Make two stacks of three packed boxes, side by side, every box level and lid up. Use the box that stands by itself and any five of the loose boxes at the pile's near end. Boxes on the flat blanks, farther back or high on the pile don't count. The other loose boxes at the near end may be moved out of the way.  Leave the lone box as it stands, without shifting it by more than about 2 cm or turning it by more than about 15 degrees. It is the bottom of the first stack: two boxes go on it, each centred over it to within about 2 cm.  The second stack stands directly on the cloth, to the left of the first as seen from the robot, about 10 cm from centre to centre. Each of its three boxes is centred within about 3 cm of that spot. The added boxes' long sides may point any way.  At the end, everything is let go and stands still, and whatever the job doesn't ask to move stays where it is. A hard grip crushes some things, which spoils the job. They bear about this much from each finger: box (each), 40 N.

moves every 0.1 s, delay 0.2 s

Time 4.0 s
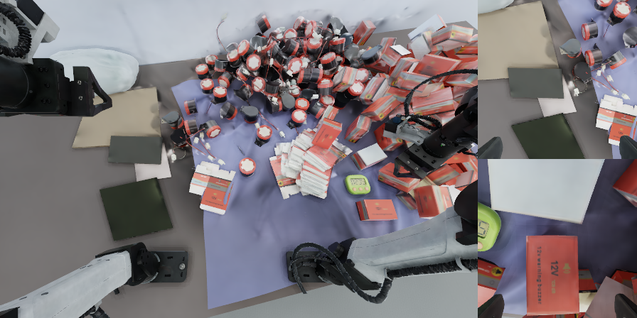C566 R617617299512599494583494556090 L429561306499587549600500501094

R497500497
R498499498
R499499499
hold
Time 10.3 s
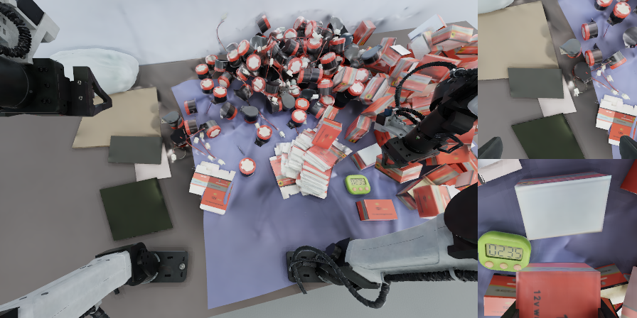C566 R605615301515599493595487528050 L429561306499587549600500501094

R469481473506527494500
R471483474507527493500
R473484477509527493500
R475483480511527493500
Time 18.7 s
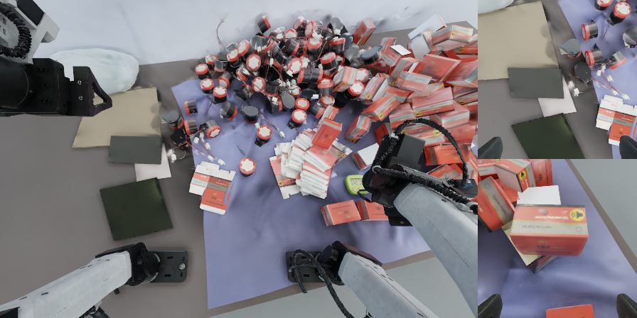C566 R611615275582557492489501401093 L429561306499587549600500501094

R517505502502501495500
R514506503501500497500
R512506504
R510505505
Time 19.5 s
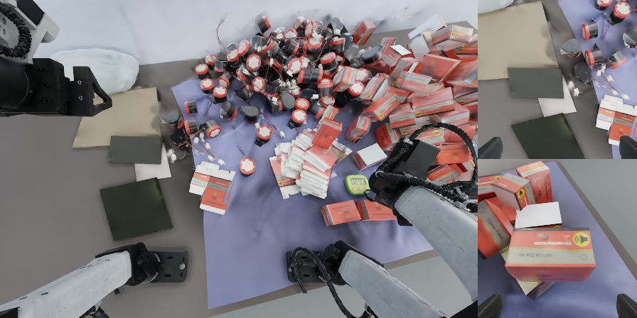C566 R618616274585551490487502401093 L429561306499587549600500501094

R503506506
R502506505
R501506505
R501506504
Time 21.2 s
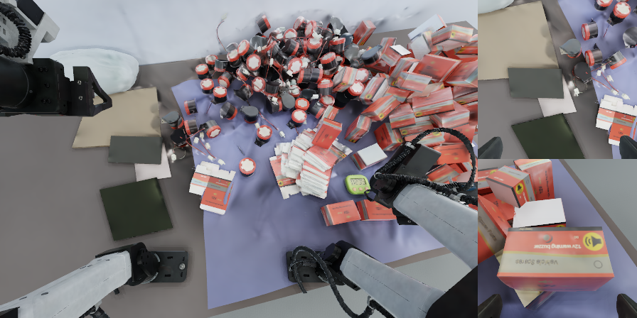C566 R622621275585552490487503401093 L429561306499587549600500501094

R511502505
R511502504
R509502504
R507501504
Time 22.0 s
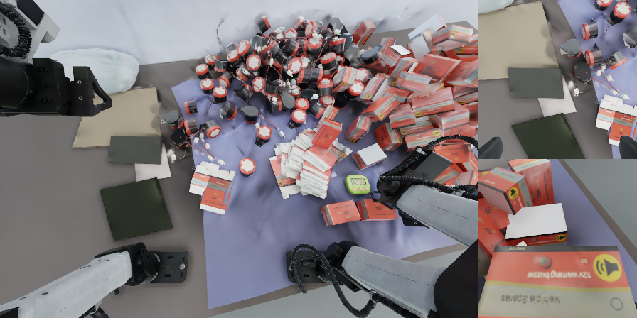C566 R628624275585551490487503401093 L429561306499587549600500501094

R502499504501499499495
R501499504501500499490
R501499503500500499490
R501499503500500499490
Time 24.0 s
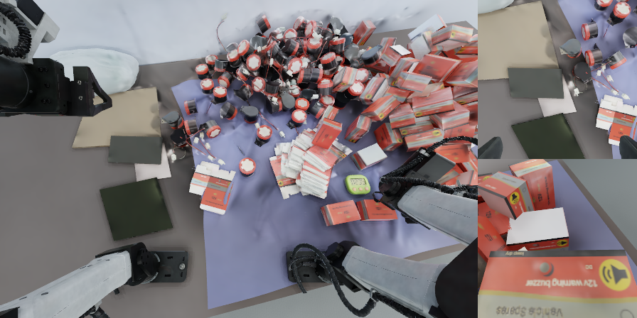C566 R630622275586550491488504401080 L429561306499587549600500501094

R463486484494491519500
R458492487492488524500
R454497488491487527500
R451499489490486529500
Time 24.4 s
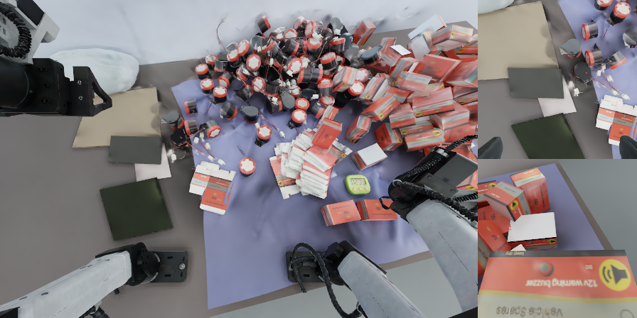C566 R623613270583555494492503400080 L429561306499587549600500501094

R448500489490485530500
R446500490490485530500
R444499490490485530500
R444499491489485529500
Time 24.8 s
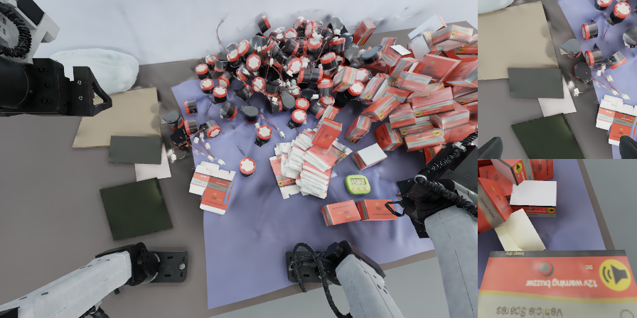C566 R613611269569572499503496400080 L429561306499587549600500501094

R444498490489485529500
R445498490489486529500
R446499489488486529500
R448500489487486530500
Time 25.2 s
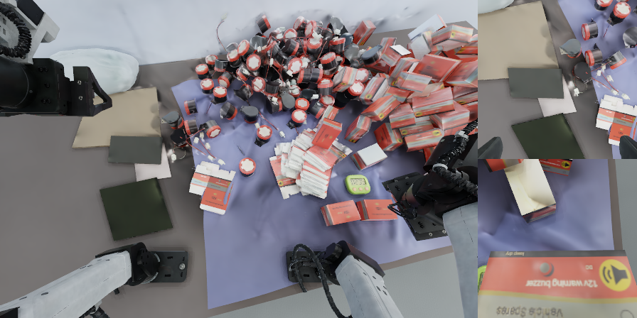C566 R602610269553585502518491402080 L429561306499587549600500501094

R448500488487486530500
R450499488487486529500
R451498488487486529500
R453498488486486529500
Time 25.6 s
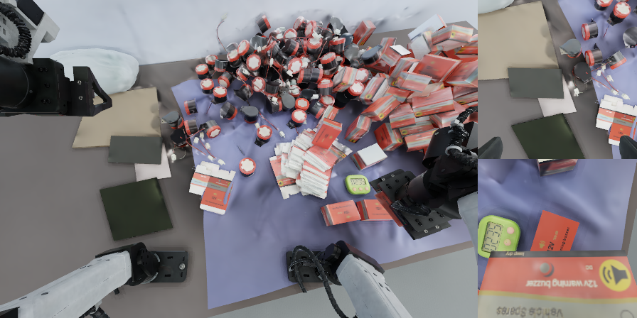C566 R590609270531595499535488407080 L429561306499587549600500501094

R456498488486486529500
R458498488486485529500
R460498487486485528500
R463499487485485528500
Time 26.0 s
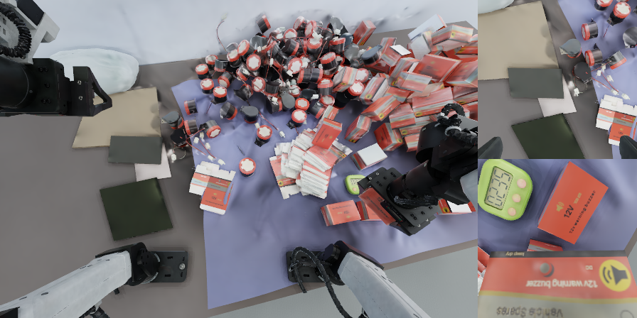C566 R581611270510599492550488414080 L429561306499587549600500501094

R466499486485485529500
R470501486485486529500
R473501486485486529500
R477503486486488527500
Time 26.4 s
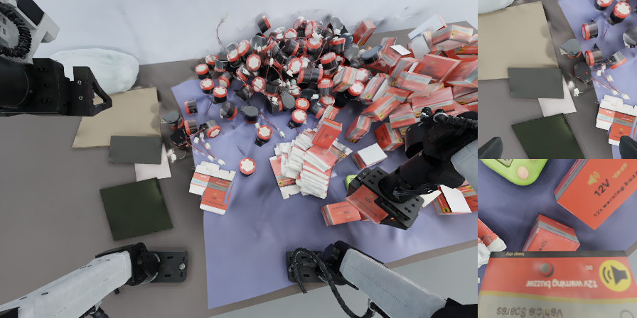C566 R576615271492598480565489424080 L429561306499587549600500501094

R480503486488491524500
R481500486490494520500
R482498487493497516500
R483497488494499512500
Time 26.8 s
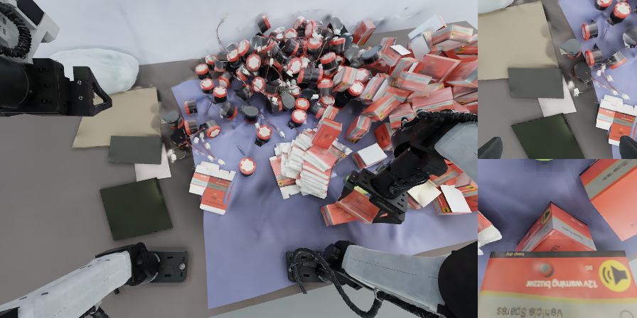C566 R574620270480593468575494434080 L429561306499587549600500501094

R484498489495501510500
R484501488494502510500
R483501487494503510500
R483500486493503510500
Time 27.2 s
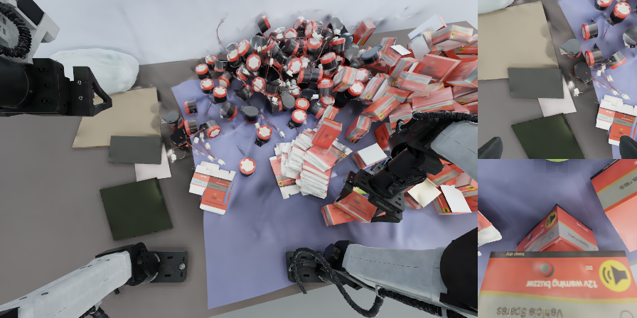C566 R573622270477591466579497438080 L429561306499587549600500501094

R483500486494503509500
R483499486494503509500
R483499486493503509500
R483499486493503509500
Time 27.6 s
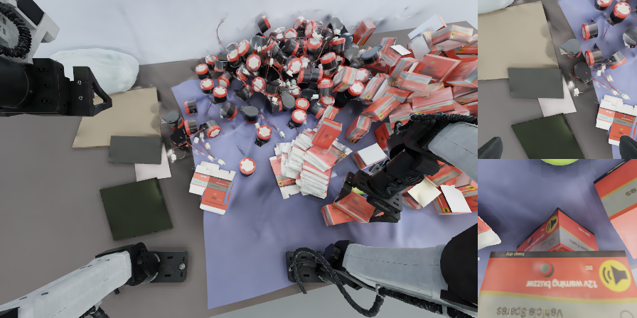C566 R573623270477591466579498439080 L429561306499587549600500501094

R483499486493503509500
R483498486493503509500
R483499486493503509500
R483499486493503509500
R483499486493503509500
R483496486493503509500
R483493486493503509500
R483494486493503509500
R483494486493503509500
R483494486493503509500
R483494486493503509500
R483494486493503509500
R483494486493503509500
R483494486493503509500
R483494486493503509500
R483487486493503509500
R483481486493503509500
R483477486493503509500
R483474486493503509500
R483475486493503509500
R482478484493503509500
R482484483493503509500
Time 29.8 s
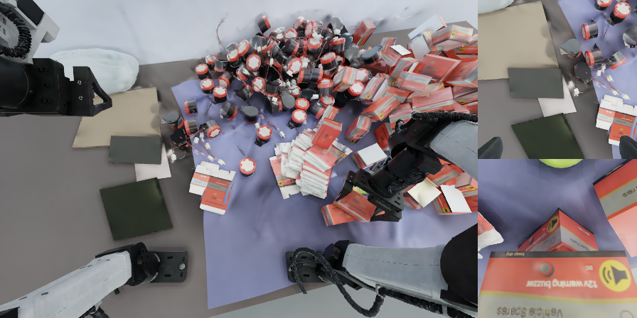C566 R574622271477591466579498439080 L429561306499587549600500501094

R482488483493503509500
R482491483493503509500
R482494483493503509500
R482497483493503509500
R482497485493503509500
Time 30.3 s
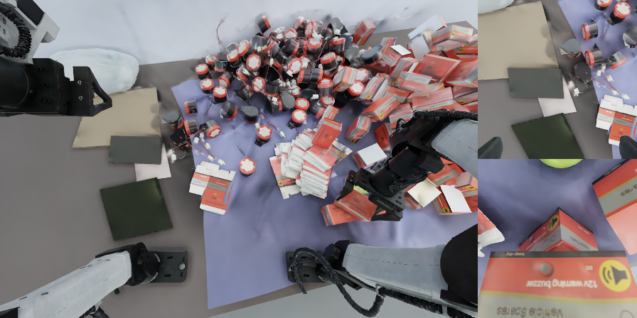C566 R574622271477591466579498439080 L429561306499587549600500501094

R483498486494503508500
R483500487494503508500
R483499486493504509500
R484498486493504509500
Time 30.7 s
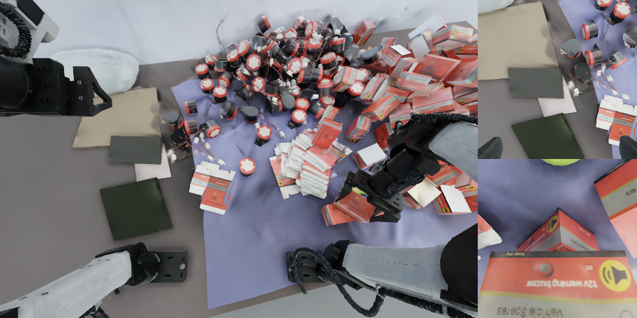C566 R573623271476591466579498439080 L429561306499587549600500501094

R484498486493503509500
R483498486493503508500
R483498486493503508500
R484498486493503508500
R484497486493503508500
R485497486493503508500
R485497486494503508500
R486493488497503506500
R487489490501503504500
R484484489503503504500
R482480489504503504500
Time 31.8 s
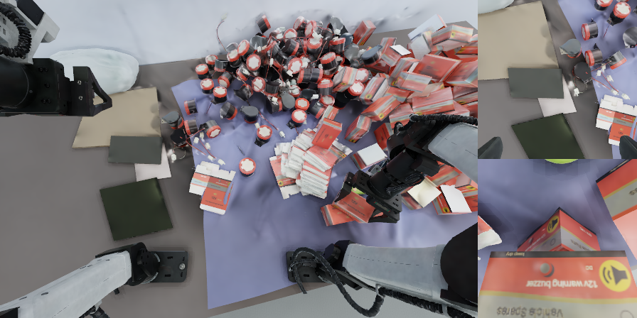C566 R573623270475591466579498438080 L429561306499587549600500501094

R480479489502504506500
R478481487499504508500
R479485485496503510500
R480487484494503510500
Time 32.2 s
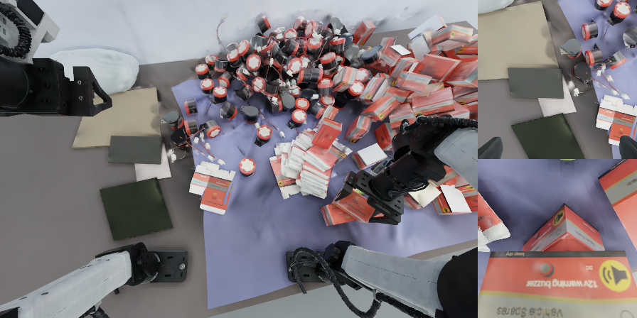C566 R572621271477594473578502438080 L429561306499587549600500501094

R481490482491503510500
R481493482488503511500
R484496482487502510500
R486497482487501509500
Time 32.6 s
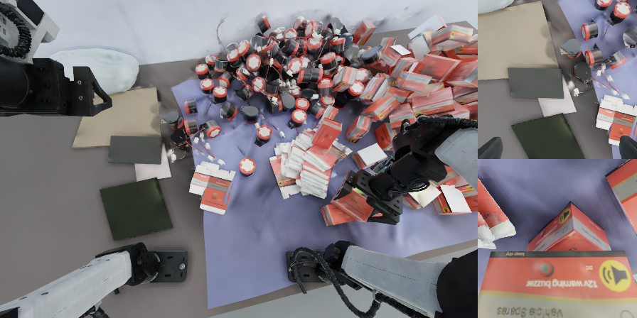C566 R571621271475593474578504437080 L429561306499587549600500501094

R488496484489501508500
R489494485490501507500
R491495486491501505500
R493497487491501504500
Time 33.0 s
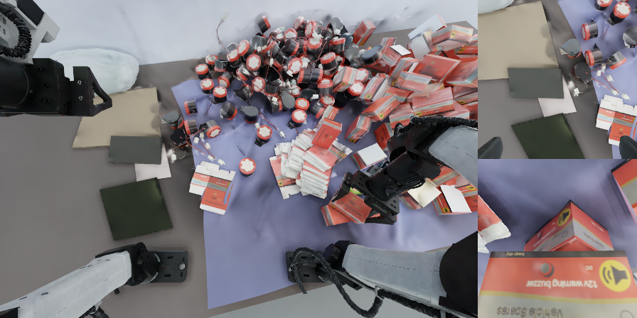C566 R571623270472591469577503437080 L429561306499587549600500501094

R494498488492501504500
R494498488492501504500
R493497488493500504500
R493497488493500504500
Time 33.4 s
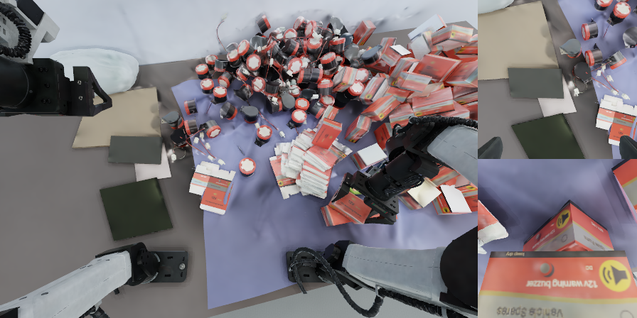C566 R571623270471590468578502437080 L429561306499587549600500501094

R493497489493501504500
R493497488493501504500
R493497488493501504500
R493497489493501504500
R493497489493501504500
R493497489493501504515
R493497489493501504515
R493496488493501504509
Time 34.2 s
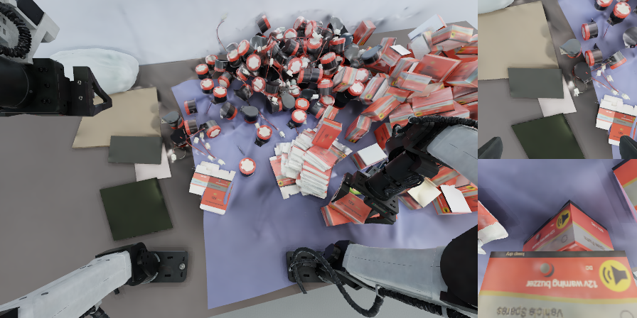C566 R571623270471590467578502437082 L429561306499587549600500501094

R494494489495500503500
R494493490495500502500
R495494491496500502500
R496493493496500502500
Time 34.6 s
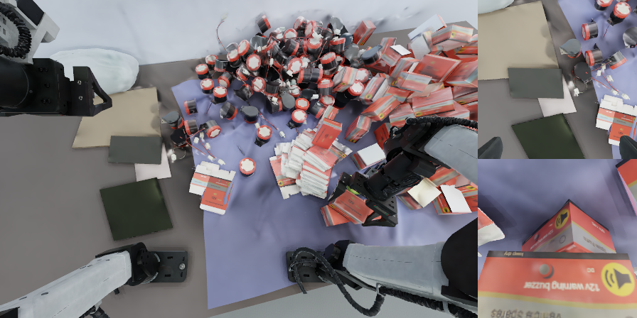C566 R570624269470589465578502437093 L429561306499587549600500501094

R497493496
R499489500499500500500
R501486503
R504480507504500498500
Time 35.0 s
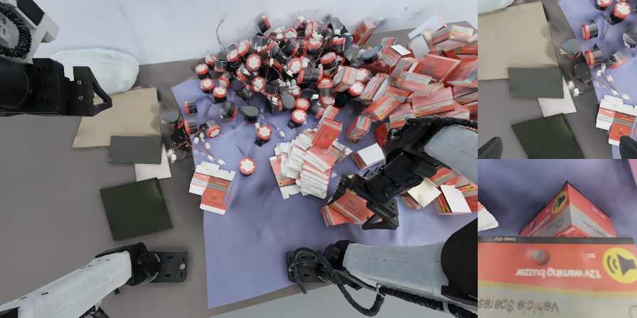C566 R569623267468587462577501437093 L429561306499587549600500501094

R506475510507500496500
R508471509513498492500
R510468507518495489500
R513470506521493487500
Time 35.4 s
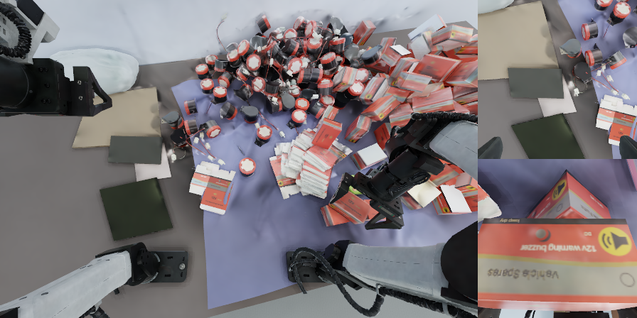C566 R569619267468587462578501437093 L429561306499587549600500501094

R516475506522491486500
R522480508522489486500
R525483511523488485500
R531486516524486483500
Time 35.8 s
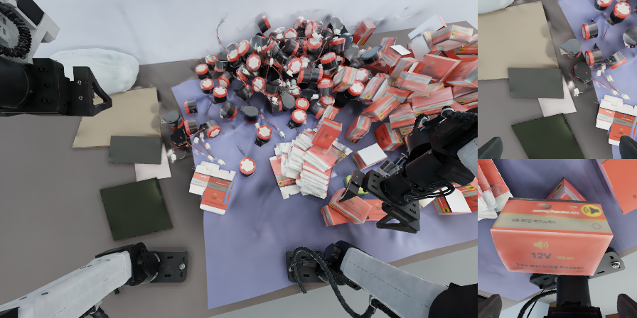C566 R571612267478594475580503440093 L429561306499587549600500501094

R536487522525484481500
R541488527525483480500
R545488530525482479500
R548487532524481478500
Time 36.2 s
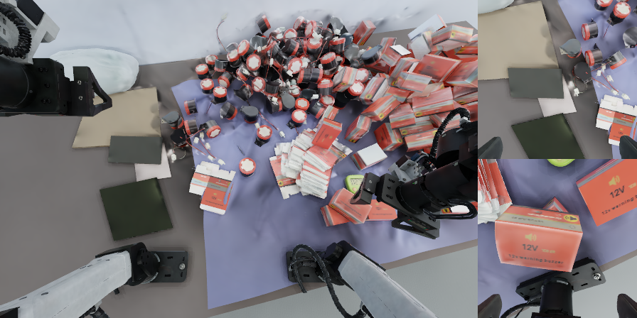C566 R577607267491599492587504450093 L429561306499587549600500501094

R551486534524479477500
R553485534523478476500
R554483535523477475500
R556481535522476474500
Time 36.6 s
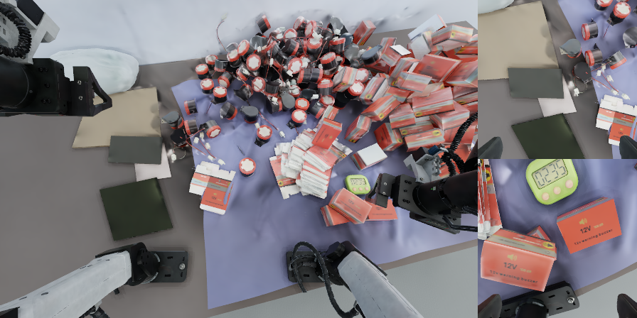C566 R587606270503600507593499463093 L429561306499587550600500501094

R556479536521475474500
R557478534519474474500
R557479533517473474500
R556482530514472473500
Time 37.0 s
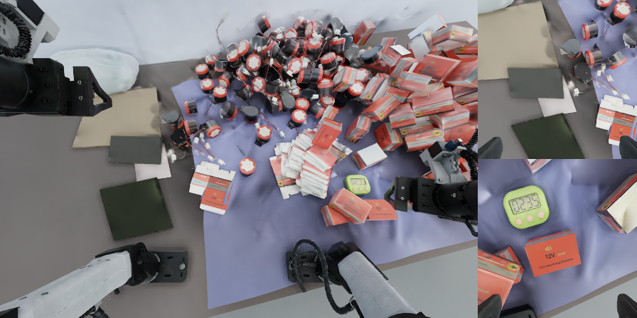C566 R599604273516597520597488479093 L429561306499587550600500501094

R556482529512471472500
R554483527509471472495
R552485526508472472495
R550487525507472471500
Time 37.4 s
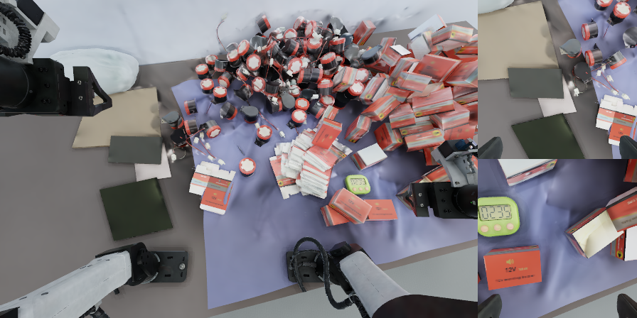C566 R609604275523593528597477497093 L429561306499587550600500501094

R548488524506473471500
R547489523506473470500
R546489523506473470500
R544491525508474470500
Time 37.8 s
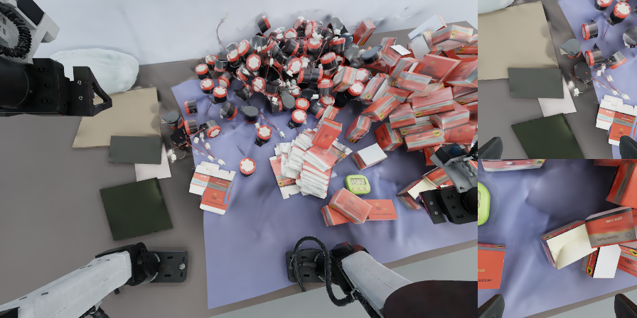C566 R619607276530589534589461522089 L429561306499587550600500501094

R542491527509475471500
R536487526510480476500
R533484526510486479500
R530483526510491482500
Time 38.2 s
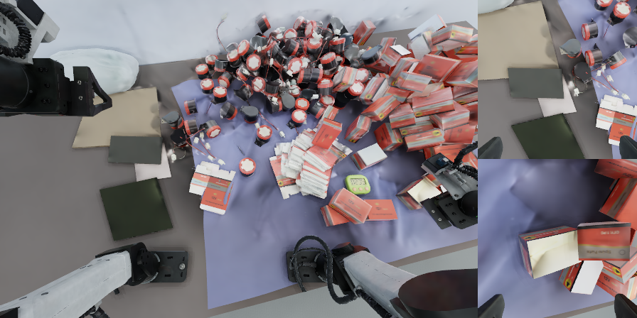C566 R625611277534585539578451539089 L429561306499587550600500501094

R527486525509494485500
R525487524509495487500
R524486523509496488500
R522485523509496488500
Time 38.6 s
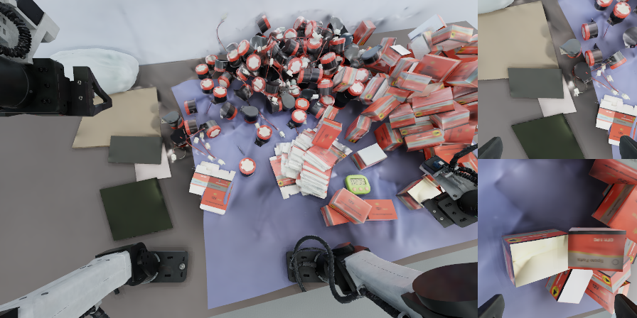C566 R629614280536582543571445544089 L429561306499587550600500501094

R521486523508496488500
R520487524508496488500
R519486522508496489500
R519484520508497489500
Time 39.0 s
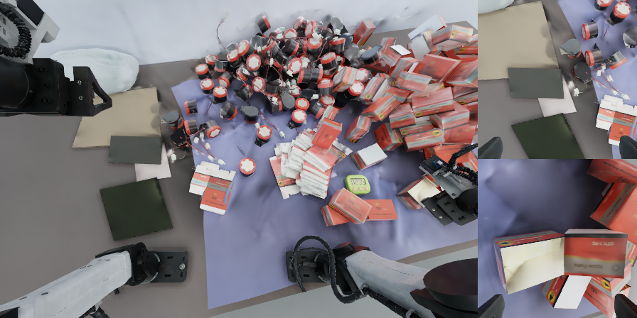C566 R631616281537582544571445544089 L429561306499587550600500501094

R519482518508497489500
R518481518508497489500
R517481518508497489500
R518481518508497489500
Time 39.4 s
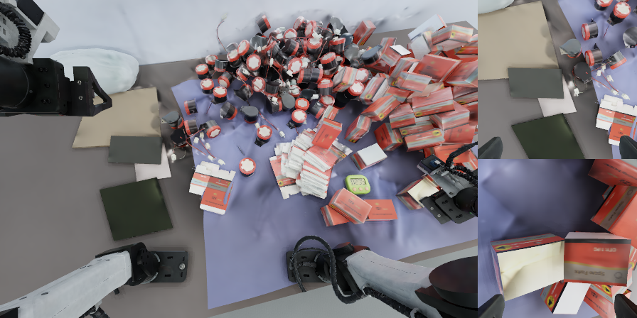C566 R632617282537582544570445545089 L429561306499587550600500501094

R516482517508497489500
R514484514507498491500
R512486511506499492500
R509489507504499494500
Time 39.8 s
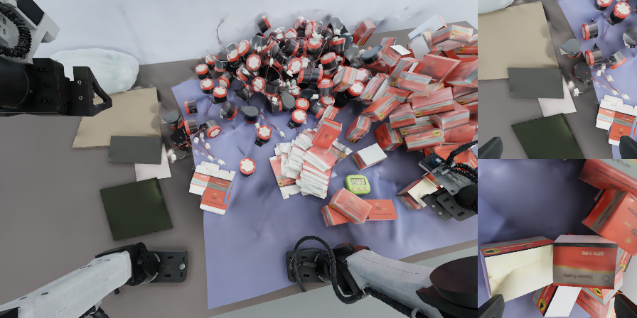C566 R633615284539579547567441544089 L429561306499587550600500501094

R507493504503500496500
R504496502
R502498500
hold
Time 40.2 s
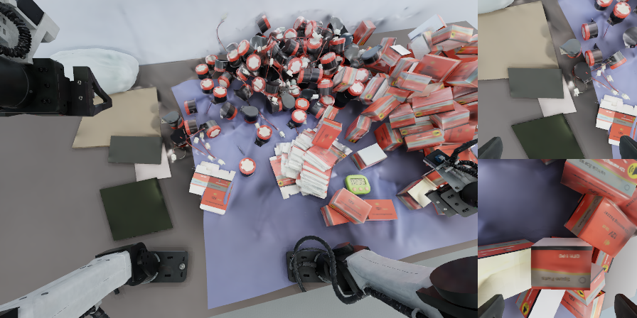C566 R636613286543575551563435542089 L429561306499587550600500501094

hold
hold
hold
hold
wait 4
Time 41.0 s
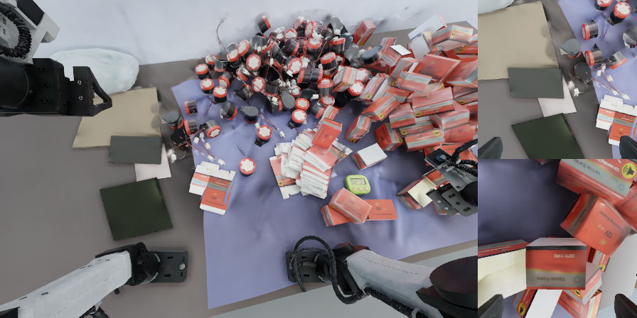C566 R636612287543574551563434542089 L429561306499587550600500501094

R499504502
R499506505
R502511508499501499495
R505513510499501499495
R507513507499501499492
R509511504499502498490
R509508503499502498490
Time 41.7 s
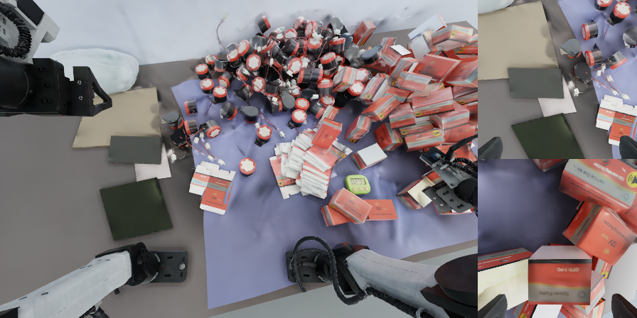C566 R636615289542574552563435542083 L429561306499587550600500501094

R509509504498502498492
R508509504498501498495
R508508505498501498500
R509507504498502498500
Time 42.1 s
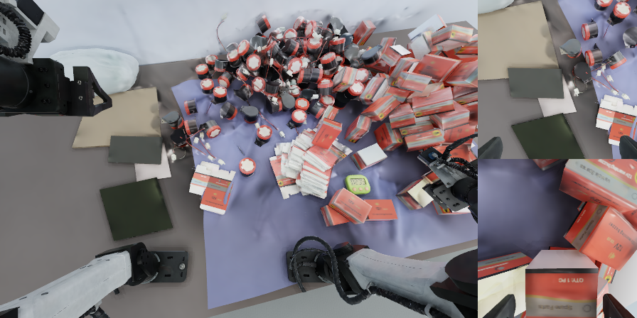C566 R637617291542574552564435541070 L429561306499587550600500501094

R508505503498502498495
R507503502499502497495
R507500501499501497490
R506500500499501497490
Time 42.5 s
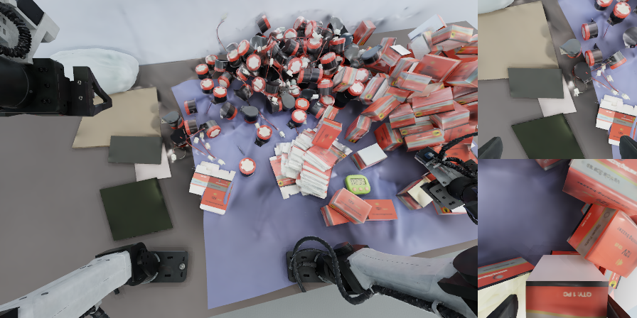C566 R638619292542575552564435541065 L429561306499587550600500501094

R505501500498501498490
R504502499498501499490
R503503499498501499490
R503502499498501499490
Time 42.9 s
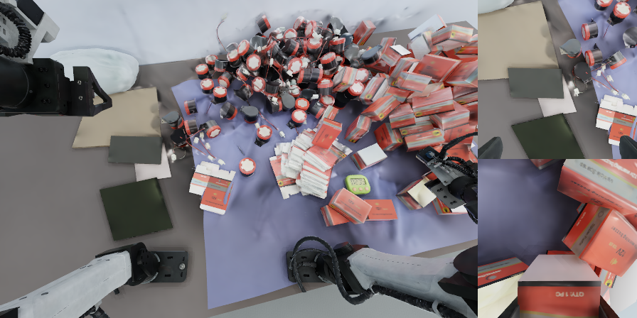C566 R639619292543573552563434541053 L429561306499587550600500501094

R503502500498501499495
R503502500498501499495
R503502500498501499495
R503502500498501499505
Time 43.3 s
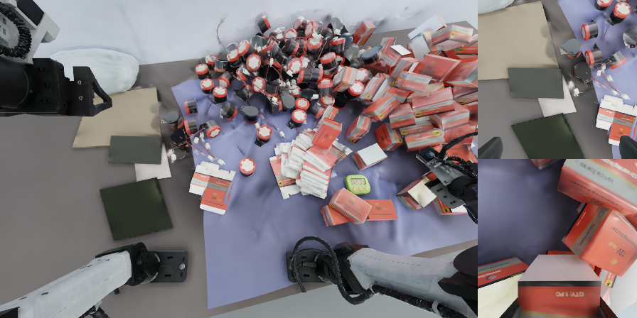C566 R639619292543574552563434541051 L429561306499587550600500501094

R503502500
R503502500
R503502500
R503502500
R503502500
R503502500
R502500499
R502499498
R501493497
R500487495
R499478492
R497469489
R495458486
R495450484
R495455475500505502500
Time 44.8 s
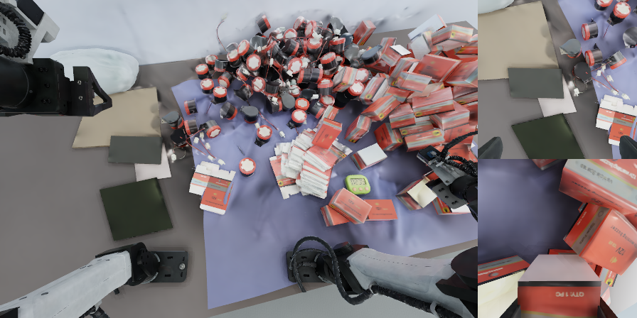C566 R638618292542575551564435541052 L429561306499587550600500501094

R493465464499511508500
R488478458498515514500
R484484457498517517500
R482487458499518518500
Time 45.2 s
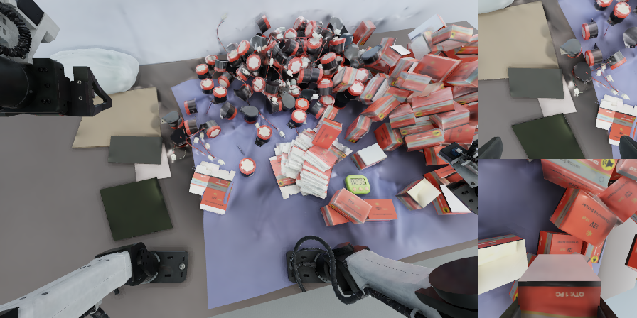C566 R638607285544576548568437537051 L429561306499587550600500501094

R482488458498519518500
R481490460499520518500
R480492463500520518500
R480497466501521518500
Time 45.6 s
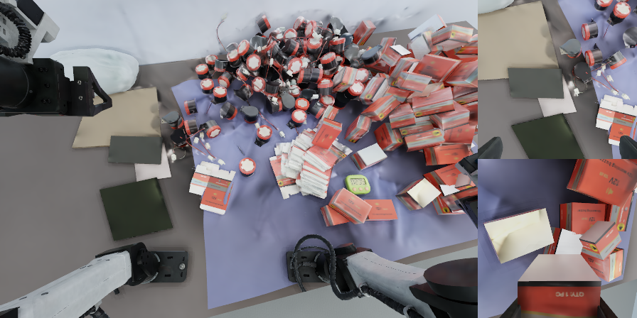C566 R635606273537584538584451525051 L429561306499587550600500501094

R480500469502521518500
R482503474503521517500
R483505478504521518500
R485509484505522518500
